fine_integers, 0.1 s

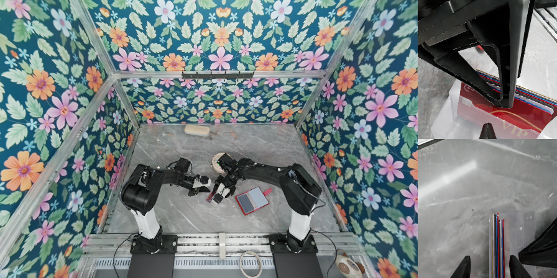R 203 25 67, -28 51 -81, 56 77 30, 38. L 230 72 51, -17 -85 -49, -98 19 1, 0. Camera -110 62 911, 62 0 -78, 0 -100 0
20269,2468,6713,-7028,-25461,-6109,3847,22958,7164,5065,14018,-16897,8077,0

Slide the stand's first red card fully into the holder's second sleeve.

20466,2857,5558,-7005,-25458,-6206,3932,22956,7353,4593,14271,-17003,7865,0
